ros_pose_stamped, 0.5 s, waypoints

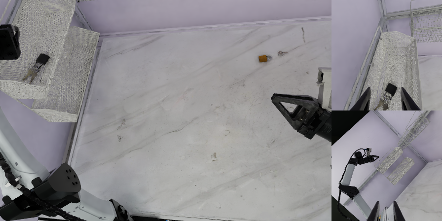R 285 -102 290, 40 87 28, 69 -8 -72, 19. L 386 505 457, 85 25 -46, 16 -96 -22, 43. Camera 1 2 848, 41 23 -88, 10 -97 -21
right_pose: {position: {x: 0.2854, y: -0.1021, z: 0.2903}, orientation: {x: -0.593, y: -0.087, z: -0.432, w: 0.673}}
right_gripper: {position: 0.0194}
left_pose: {position: {x: 0.3857, y: 0.5053, z: 0.4570}, orientation: {x: -0.855, y: -0.013, z: -0.501, w: 0.136}}
left_gripper: {position: 0.0428}

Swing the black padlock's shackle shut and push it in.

right_pose: {position: {x: 0.2852, y: -0.1018, z: 0.2905}, orientation: {x: -0.593, y: -0.087, z: -0.431, w: 0.674}}
right_gripper: {position: 0.0202}
left_pose: {position: {x: 0.3836, y: 0.5032, z: 0.4638}, orientation: {x: -0.848, y: -0.010, z: -0.511, w: 0.138}}
left_gripper: {position: 0.0427}
